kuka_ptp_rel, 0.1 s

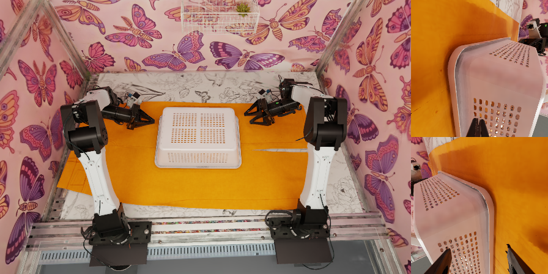R joints -2 134 99 -60 -57 -1, 429 -181 61, -2 85 -53, -8 -53 -84, 60. L joints 10 134 100 -70 62 20, 420 231 61, 3 -89 -45, -2 -45 89, 0. Camera -126 35 871, 50 -3 -87, -3 -100 1

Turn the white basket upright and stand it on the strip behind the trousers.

R: PTP_REL {A1 0.47, A2 0.04, A3 0.11, A4 -0.18, A5 0.12, A6 0.01}
R: GRIP(59.9)
L: PTP_REL {A1 -0.37, A2 -0.63, A3 -0.75, A4 1.65, A5 -1.11, A6 -1.51}
